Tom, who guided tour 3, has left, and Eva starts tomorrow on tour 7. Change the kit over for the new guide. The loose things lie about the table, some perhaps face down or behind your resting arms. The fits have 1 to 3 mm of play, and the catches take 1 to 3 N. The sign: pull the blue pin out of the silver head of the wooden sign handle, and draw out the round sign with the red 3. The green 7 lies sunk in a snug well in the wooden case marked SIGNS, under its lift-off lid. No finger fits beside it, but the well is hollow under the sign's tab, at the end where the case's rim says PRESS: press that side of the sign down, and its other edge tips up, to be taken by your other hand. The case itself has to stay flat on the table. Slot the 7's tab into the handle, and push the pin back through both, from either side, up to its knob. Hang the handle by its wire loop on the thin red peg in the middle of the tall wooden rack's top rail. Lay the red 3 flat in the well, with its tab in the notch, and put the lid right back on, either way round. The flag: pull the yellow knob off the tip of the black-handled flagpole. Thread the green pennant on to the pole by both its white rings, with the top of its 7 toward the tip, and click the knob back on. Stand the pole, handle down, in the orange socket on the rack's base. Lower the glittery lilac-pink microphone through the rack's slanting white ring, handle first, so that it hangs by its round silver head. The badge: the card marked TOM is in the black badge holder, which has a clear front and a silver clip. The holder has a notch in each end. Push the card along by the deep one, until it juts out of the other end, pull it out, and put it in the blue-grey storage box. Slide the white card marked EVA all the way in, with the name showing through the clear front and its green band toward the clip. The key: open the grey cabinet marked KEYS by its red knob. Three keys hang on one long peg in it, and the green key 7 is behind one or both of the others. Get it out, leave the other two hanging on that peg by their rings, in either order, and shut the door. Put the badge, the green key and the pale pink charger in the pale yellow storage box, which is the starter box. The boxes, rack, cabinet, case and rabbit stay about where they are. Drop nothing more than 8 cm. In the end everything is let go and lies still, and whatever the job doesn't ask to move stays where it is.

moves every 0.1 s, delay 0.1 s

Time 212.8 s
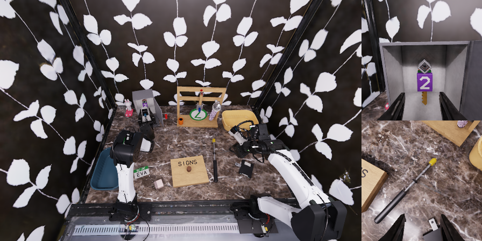C550 R573678353465582545580501560046 L444670417473479594596502528049

L500495525
L501498517498503499500
L502501511497502499500
L502503507497502499500
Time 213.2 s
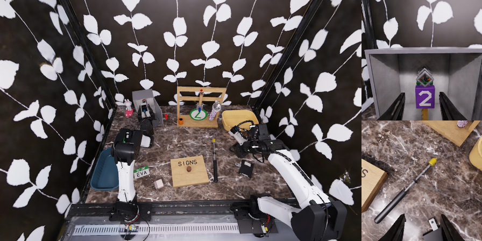C550 R573678353465582545580501560046 L443669421473478594596501527049

L503500506
L503498505
L503497505
L502497504
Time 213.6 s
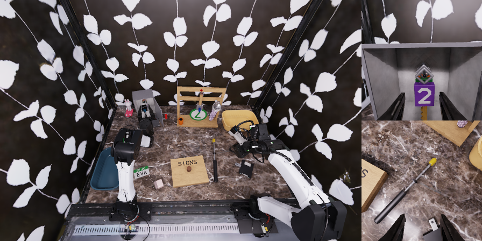C550 R573678353465582545580501560046 L444670422474480595596501527049

L501497502
hold
hold
hold
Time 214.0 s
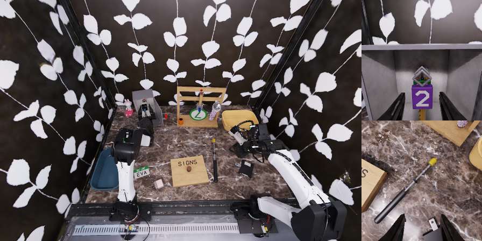C550 R573678353465582545580501560046 L444670423475481595597501526049

L500498500
L500497500
L500497500
L500498499
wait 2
L500499499501500501469
L500499499501500500469
L500499499501500500483
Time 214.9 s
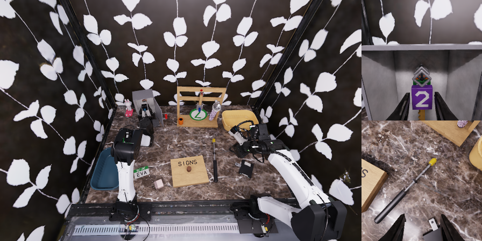C550 R573678353465582545580501560046 L444669423475481595597501526028

L500499499501500500490
L499499499501500500491
L500499499501500500491
hold
hold
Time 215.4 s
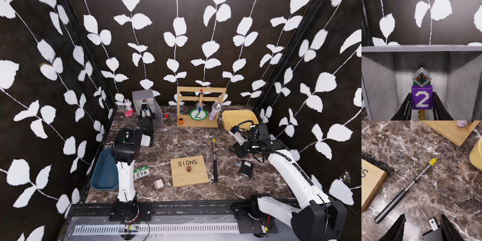C550 R573678353465582545580501560046 L444669423475480595597501526028

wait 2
L500502500
L500502500
L500502500
L500502500
L500502500
L500502500
L500502500
L500502500
L500502500
L500502500
L500502500
L500502500
hold
L500502500
hold
L501498497
L502496493
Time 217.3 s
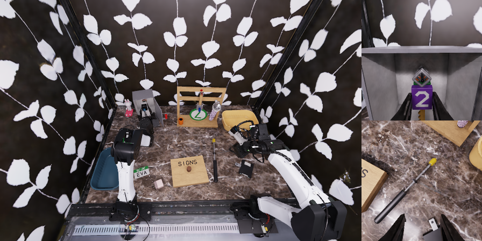C550 R573678353465582545580501560046 L444669423475480595597500526028

L505494481
L507491470
L507493456497499500490
L508493448495498499490
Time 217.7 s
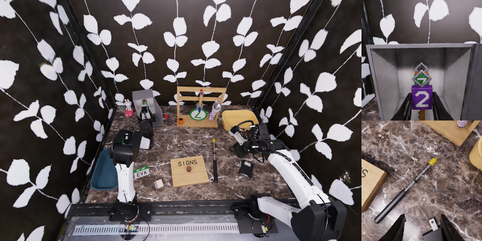C550 R573678353465582545580501560046 L446672415477484596597502524028

L506514442478500500490
L502539439460502500490
L494567433442501498490
L491590427429500497490
